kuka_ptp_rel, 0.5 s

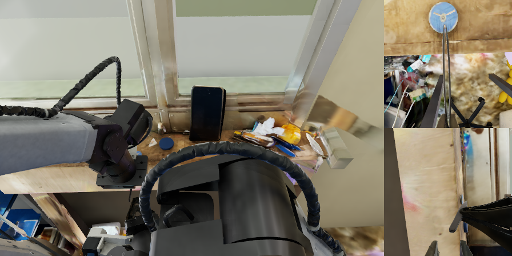R joints 87 126 35 59 64 -52, 168 121 10, 92 33 -23, 27 -7 96, 23. L joints -27 77 36 -36 -7 -25, 223 139 25, 25 1 -97, -2 -100 -1, 5. Camera -82 3 539, 68 -2 -73, -3 -100 0

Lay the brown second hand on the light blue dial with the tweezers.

R: GRIP(22.1)
L: PTP_REL {A1 0.00, A2 1.27, A3 -1.50, A4 2.78, A5 -0.08, A6 0.23}
L: GRIP(3.1)
